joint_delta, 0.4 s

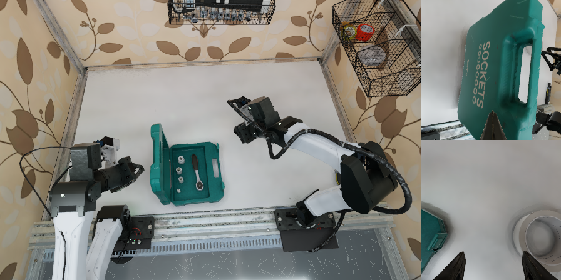R joints 30 80 48 -18 0 0, 316 -121 114, 54 32 -78, 51 -86 0, 59. L joints -1 29 45 -70 30 -31, 135 219 202, 50 -51 -70, 13 -75 65, 0. Camera -175 31 917, 49 -3 -87, -6 -100 0

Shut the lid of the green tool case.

R500500500500500500501 L001551491667128125500
